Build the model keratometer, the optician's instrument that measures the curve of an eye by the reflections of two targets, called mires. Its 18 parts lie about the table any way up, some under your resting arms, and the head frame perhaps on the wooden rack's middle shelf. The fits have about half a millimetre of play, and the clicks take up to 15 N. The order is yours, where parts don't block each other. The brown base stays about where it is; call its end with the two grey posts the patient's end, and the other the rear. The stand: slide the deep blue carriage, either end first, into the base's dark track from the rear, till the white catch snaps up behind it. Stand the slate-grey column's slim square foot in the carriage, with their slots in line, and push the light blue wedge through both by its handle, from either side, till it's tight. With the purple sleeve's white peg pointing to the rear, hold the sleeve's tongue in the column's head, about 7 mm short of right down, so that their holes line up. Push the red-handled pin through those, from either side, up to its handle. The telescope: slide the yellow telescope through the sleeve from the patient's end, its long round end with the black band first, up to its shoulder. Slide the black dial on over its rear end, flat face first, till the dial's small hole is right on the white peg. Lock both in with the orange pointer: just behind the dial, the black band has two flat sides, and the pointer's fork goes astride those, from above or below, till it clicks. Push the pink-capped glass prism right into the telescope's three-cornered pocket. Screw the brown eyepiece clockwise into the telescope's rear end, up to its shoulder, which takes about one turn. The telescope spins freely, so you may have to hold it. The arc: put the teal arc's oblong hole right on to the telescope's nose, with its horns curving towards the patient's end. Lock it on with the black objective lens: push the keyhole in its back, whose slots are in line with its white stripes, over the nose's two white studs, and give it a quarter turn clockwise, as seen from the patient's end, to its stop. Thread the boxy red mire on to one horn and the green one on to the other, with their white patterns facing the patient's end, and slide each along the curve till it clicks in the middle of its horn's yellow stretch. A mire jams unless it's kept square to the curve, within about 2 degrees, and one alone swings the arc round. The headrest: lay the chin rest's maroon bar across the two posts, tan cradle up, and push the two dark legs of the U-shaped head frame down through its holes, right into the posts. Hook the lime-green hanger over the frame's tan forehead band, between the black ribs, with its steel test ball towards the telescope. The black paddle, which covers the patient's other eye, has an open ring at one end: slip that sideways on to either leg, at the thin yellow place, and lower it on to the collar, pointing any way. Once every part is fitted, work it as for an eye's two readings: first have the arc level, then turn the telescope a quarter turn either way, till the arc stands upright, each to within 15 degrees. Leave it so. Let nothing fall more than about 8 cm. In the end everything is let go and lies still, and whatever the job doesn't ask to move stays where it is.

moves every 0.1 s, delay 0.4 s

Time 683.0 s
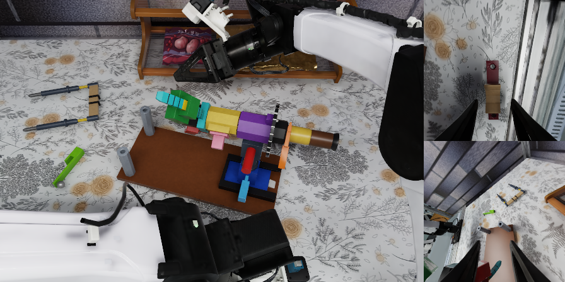C553 R487605365409542494520556580049 L508638278525597503509501400057

L505507499498500498500
L504508499
L504507499
L504504499
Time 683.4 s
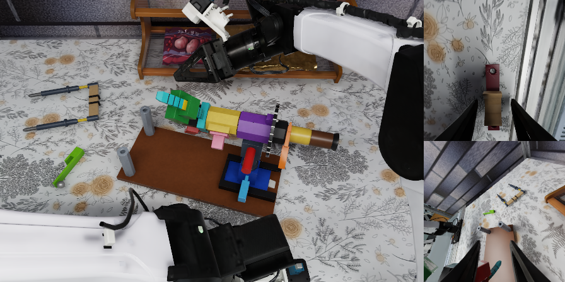C553 R487605365409542494520556580049 L509641278526597503509501400057

L504501500
L504499500
L503499500
L503499499
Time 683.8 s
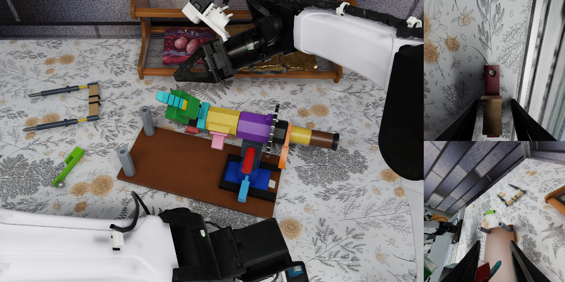C553 R487605365409542494520556580049 L509644278525597503509501400057

L502500499
L501500500499500500460
L500500500499500500460
L500500501500500501461
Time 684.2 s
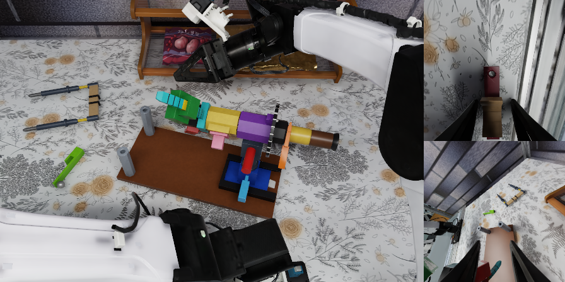C553 R487605365409542494520556580049 L509644278526597503509501400057

L500500501500500501475
L500500501500500501476
L500500501500500501476
hold
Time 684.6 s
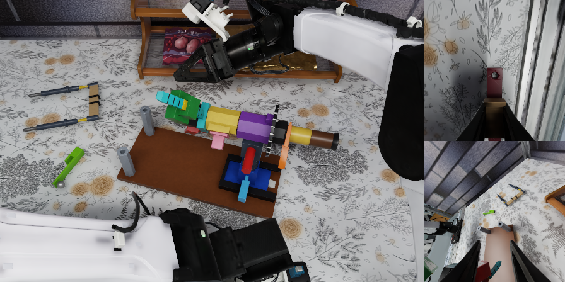C553 R487605365409542494520556580049 L510644278527596502509499400025

hold
hold
hold
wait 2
R506506511504503498500 L499489500
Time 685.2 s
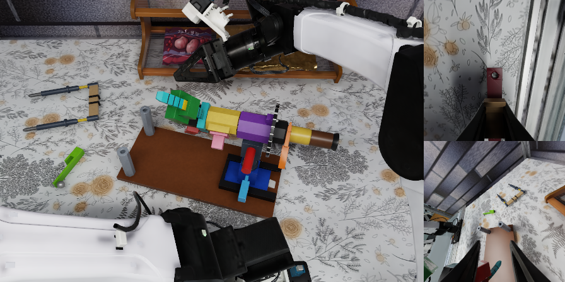C553 R487605365409542494520556580049 L510644278527596502509499400026

R512512522509506497500 L499479501
R518518532513508495500 L500466502500499499490
R522523538515510493500 L502455503501498497490
R519523530512508493500 L503455503501498496490
R516522525510507494500 L502452508501494495490
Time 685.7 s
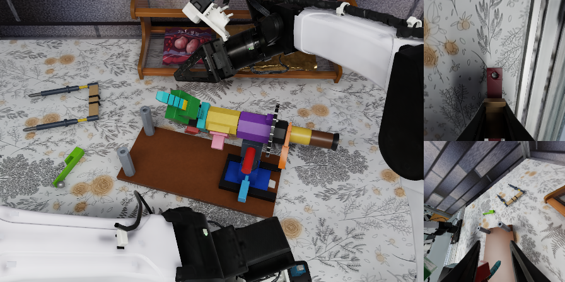C553 R487605366409542495521555581049 L510644278526597501509499400026

R514520521510506494500 L499452514500490496490
R514520520509506494500 L497449518500487496490
R511517514506505495500 L494446520500486495490
R507514507503503497500 L491446520501486495490
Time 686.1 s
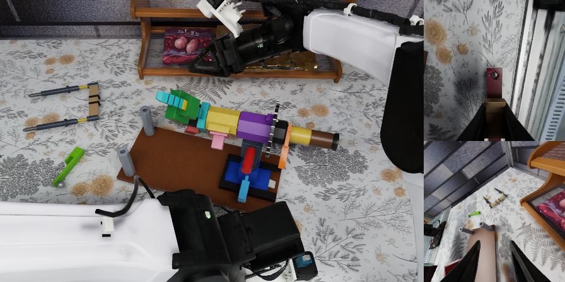C553 R493609377411546509530543585049 L510635279524597501510499401026

R503511502 L489447520501486495490
R501510499 L491461513501490496490
R501510498 L489461513502491496490
R501510498 L485459513502491497490
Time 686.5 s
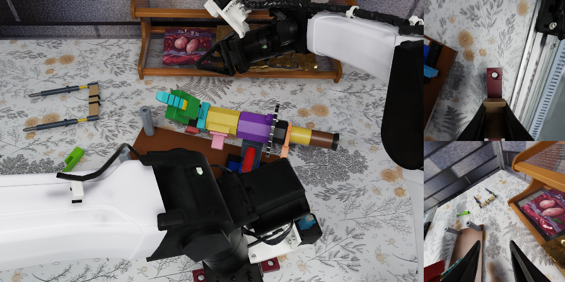C553 R497612383414548517536534587049 L510623285526597503522498402026

R501508498 L484450518503489496490
R500504499 L489456514503492494490
R500502499 L485457511503492495490
L480459510503492496490
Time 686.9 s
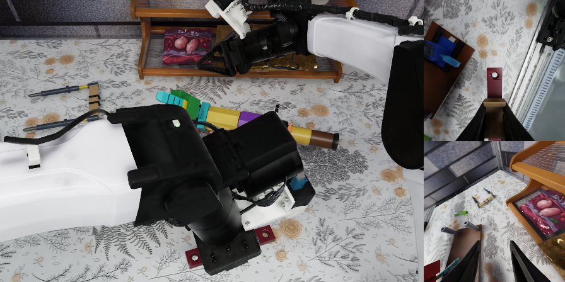C553 R497612383414548519537532587049 L508615290526596505531497405026

L477453514504490496490
L483460510504492495490
L480459509504493495490
L476460508504492496490
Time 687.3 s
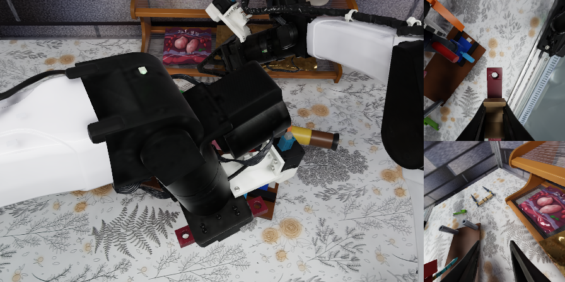C553 R497614383415549519538533587049 L504604295527596508540496408026

L472455511505491496490
L478461506505493496490
L475461504505493496490
L471463504504492497490
